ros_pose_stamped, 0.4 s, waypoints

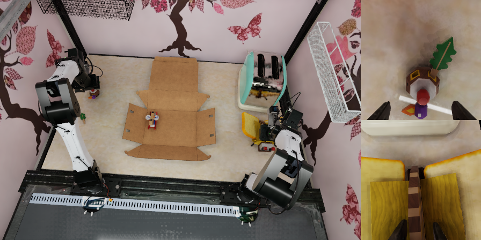R 270 -408 66, 53 0 -85, -2 -100 0, 30. L 460 437 56, 25 7 -97, 26 -97 0, 69. Camera -184 -35 915, 50 1 -87, 6 -100 2
right_pose: {position: {x: 0.2697, y: -0.4079, z: 0.0658}, orientation: {x: 0.962, y: -0.008, z: 0.274, w: 0.000}}
right_gripper: {position: 0.0299}
left_pose: {position: {x: 0.4597, y: 0.4371, z: 0.0563}, orientation: {x: -0.983, y: -0.129, z: -0.129, w: 0.018}}
left_gripper: {position: 0.0693}

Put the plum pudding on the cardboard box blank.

right_pose: {position: {x: 0.2473, y: -0.4070, z: 0.1037}, orientation: {x: 0.962, y: -0.008, z: 0.274, w: 0.001}}
right_gripper: {position: 0.0304}
left_pose: {position: {x: 0.4597, y: 0.4371, z: 0.0565}, orientation: {x: -0.983, y: -0.129, z: -0.129, w: 0.018}}
left_gripper: {position: 0.0698}
